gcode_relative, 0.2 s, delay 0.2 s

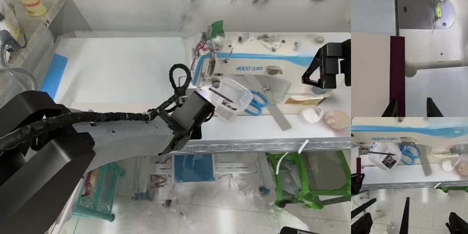R 279 -299 309, 46 -1 -89, -3 -100 0, 93. L 345 -58 23, 55 -18 -82, -5 -98 19, 36. Camera 53 -4 566, 51 -4 -86, -3 -100 2

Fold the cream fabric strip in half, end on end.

T2 G91 G1 X0.6 Y0.4 Z0.7 A0.0 B-0.1 C0.2 S0.0
